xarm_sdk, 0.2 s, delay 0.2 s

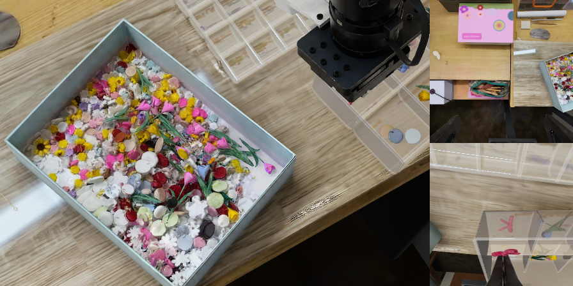R 268 -201 53, -19 -2 -98, 17 -99 -1, 3. L 273 278 312, 46 2 -89, 2 -100 -1, 95. Camera 58 74 844, 27 -15 -95, -50 -87 0
right.set_servo_cartesian([267.8, -200.7, 53.0, -179.5, 11.1, 10.0])
right.set_gripper_position(26)
left.set_servo_cartesian([273.1, 278.2, 312.5, -179.5, -27.4, 0.9])
left.set_gripper_position(850)

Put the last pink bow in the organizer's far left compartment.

right.set_servo_cartesian([268.8, -203.6, 30.1, -179.9, 12.4, 10.4])
right.set_gripper_position(17)
left.set_servo_cartesian([273.0, 278.2, 312.6, -179.6, -27.4, 0.9])
